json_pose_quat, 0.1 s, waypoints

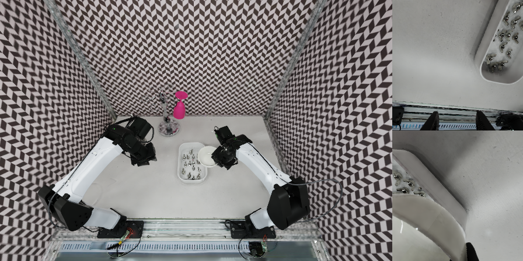R 269 -153 147, 17 24 -96, -62 -73 -29, 6. L 239 158 226, 10 -24 -97, 36 -90 26, 36. Camera -117 -49 878, 63 1 -77, 0 -100 0
{"right": {"position": [0.269, -0.153, 0.147], "rotation": [0.142, -0.928, 0.341, -0.040], "gripper": 0.006}, "left": {"position": [0.239, 0.158, 0.226], "rotation": [0.128, 0.974, 0.187, 0.029], "gripper": 0.036}}

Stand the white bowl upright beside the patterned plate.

{"right": {"position": [0.276, -0.198, 0.147], "rotation": [0.129, -0.888, 0.436, -0.061], "gripper": 0.000}, "left": {"position": [0.233, 0.162, 0.225], "rotation": [0.129, 0.973, 0.188, 0.022]}}
